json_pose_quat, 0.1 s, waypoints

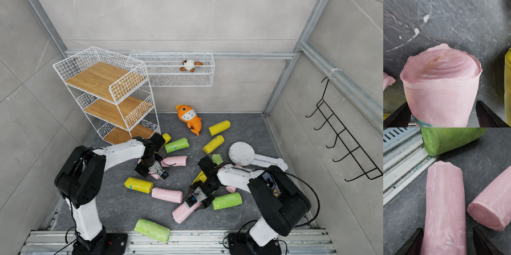R 149 -60 39, -34 60 -72, 78 61 13, 58. L 319 160 27, 9 14 -99, -82 58 1, 78. Camera -47 -54 801, 64 0 -77, 0 -100 0
{"right": {"position": [0.149, -0.060, 0.039], "rotation": [0.301, -0.385, -0.845, -0.217], "gripper": 0.058}, "left": {"position": [0.319, 0.160, 0.027], "rotation": [0.071, -0.458, 0.885, 0.043], "gripper": 0.078}}

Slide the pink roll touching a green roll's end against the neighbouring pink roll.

{"right": {"position": [0.146, -0.062, 0.035], "rotation": [0.306, -0.386, -0.843, -0.216], "gripper": 0.039}, "left": {"position": [0.319, 0.161, 0.025], "rotation": [0.072, -0.461, 0.884, 0.043], "gripper": 0.077}}
